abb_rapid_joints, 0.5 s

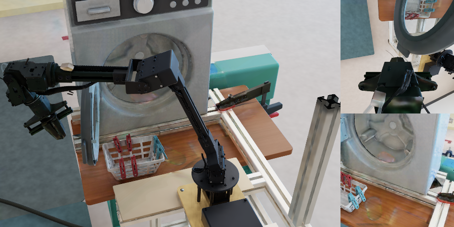R joints 71 24 -24 -1 114 69, 114 310 272, -14 -39 -91, 5 -92 39, 0. Camera -645 296 915, 74 -22 -63, -29 -96 0
MoveAbsJ [70.5,24.1,-23.5,-1.4,114.0,69.4], vmax, fine, tool0;
g_MoveTo 0.0;

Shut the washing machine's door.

MoveAbsJ [66.9,23.5,-22.4,-4.0,113.8,66.1], vmax, fine, tool0;
